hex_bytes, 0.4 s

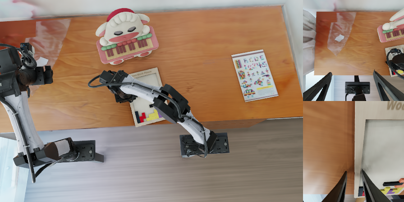R -113 1253 341, 7 100 0, 97 -7 25, 31. L -431 962 360, -2 89 46, 100 -1 6, 92. Camera 1270, 0 97 25, 100 0 0

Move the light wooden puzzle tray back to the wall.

7F27FF8A7800800800ABB800800800800800800000
